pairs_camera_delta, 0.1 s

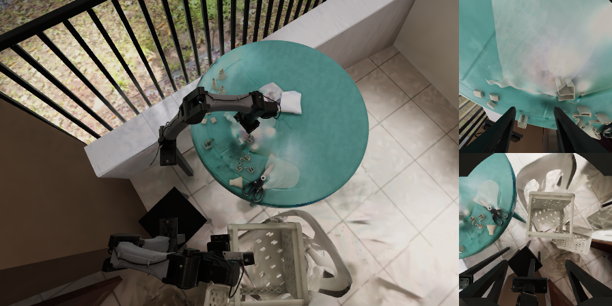R 2 337 804, 44 19 88, 10 96 -26, 92. L 68 -133 1176, -17 23 96, 65 76 -7, 61. Camera 1180, 0 -28 -96

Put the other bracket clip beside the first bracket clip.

R: position x=+0 y=+0 z=+0 rotation rx=+0.0 ry=+0.0 rz=+0.1 | L: position x=+23 y=+24 z=-11 rotation rx=-1.4 ry=+4.0 rz=-11.0 grip=+1
